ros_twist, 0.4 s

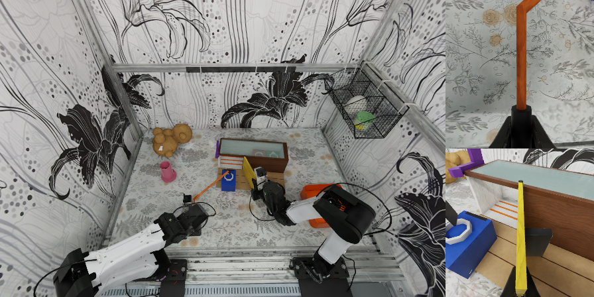R 343 -85 86, 88 31 -37, 33 -94 0, 6. L 149 191 72, 42 -7 -90, -1 -100 8, 17. Camera -146 69 908, 64 -1 -77, -2 -100 0

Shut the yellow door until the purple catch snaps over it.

right_twist: {linear: {x: -0.042, y: -0.022, z: -0.003}, angular: {x: 0.01, y: 0.01, z: 0.00}}
right_gripper: {position: 0.000}
left_twist: {linear: {x: 0.000, y: 0.000, z: 0.000}, angular: {x: 0.00, y: 0.00, z: 0.00}}
left_gripper: {position: 0.000}
